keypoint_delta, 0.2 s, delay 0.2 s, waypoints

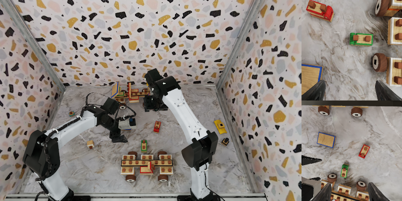R -10 656 488, -22 93 28, 97 17 18, 59. L -156 795 423, 49 87 0, 6 -3 -100, 77. Camera 907, -2 77 63, 100 3 0

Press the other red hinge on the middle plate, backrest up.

R512567564512507504519511439 L447489433440541547405503548
